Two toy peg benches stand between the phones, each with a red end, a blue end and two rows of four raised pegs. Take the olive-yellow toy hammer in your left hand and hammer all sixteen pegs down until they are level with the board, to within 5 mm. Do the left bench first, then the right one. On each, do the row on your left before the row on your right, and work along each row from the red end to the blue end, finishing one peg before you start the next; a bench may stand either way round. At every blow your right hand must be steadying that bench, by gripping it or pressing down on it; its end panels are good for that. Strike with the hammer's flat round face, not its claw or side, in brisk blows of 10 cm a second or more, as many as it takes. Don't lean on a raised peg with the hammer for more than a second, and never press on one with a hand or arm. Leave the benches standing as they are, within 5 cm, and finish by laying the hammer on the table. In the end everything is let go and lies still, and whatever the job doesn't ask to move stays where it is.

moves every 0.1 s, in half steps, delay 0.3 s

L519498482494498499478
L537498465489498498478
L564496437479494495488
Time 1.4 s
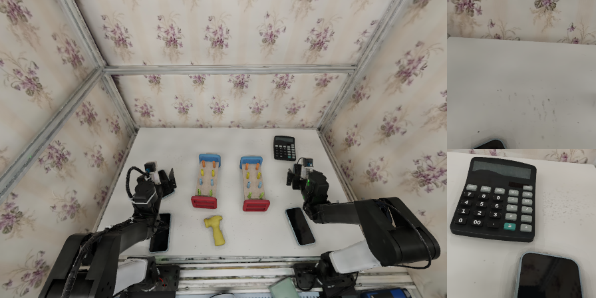C550 R587676365512537592599487492093 L432664355490523597599500510094

L569504417469488494500
L570522404458484495500
L559528402453478498500
L550530400452472501500
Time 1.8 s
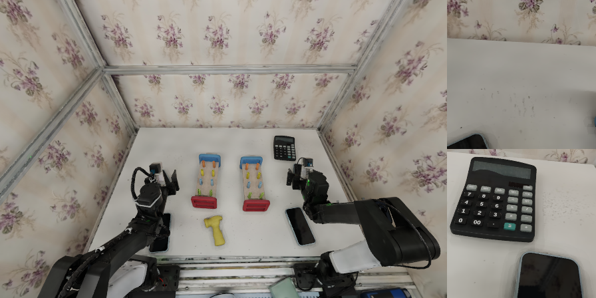C550 R587676365512537592599487492093 L442660350495524597600498506073

L544532397453470503500
L537536395456468506500
L531536396460466508500
L529546398462466509500
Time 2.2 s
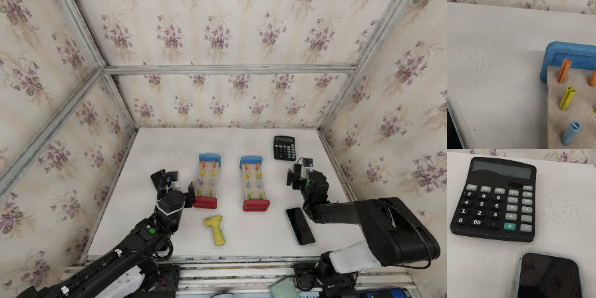C550 R587676365512537592599487492093 L463660334500544590600493504073

L526546400467466508500
L527544404473468506500
L530540409476470504500
L536540410476474504500
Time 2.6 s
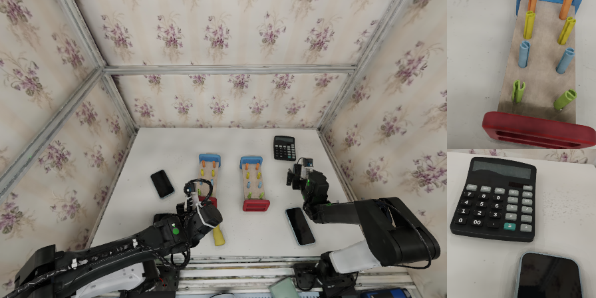C550 R587676365512537592599487492093 L476666320495561579599495510073

L540544410473476504500
L534540416473480504500
L528536425475482505500
L509526443480486509500
